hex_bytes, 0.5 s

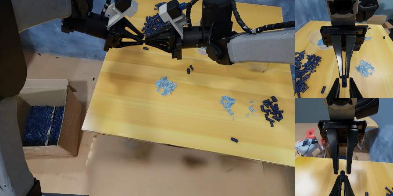R 2 448 400, -99 15 4, 5 3 100, 7. L -25 442 401, 92 38 -5, -5 -2 -100, 18. Camera 557, -1 90 44, 100 1 0

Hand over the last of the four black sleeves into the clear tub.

8018107A57EC8007F0FE48058047DF800800800CF3
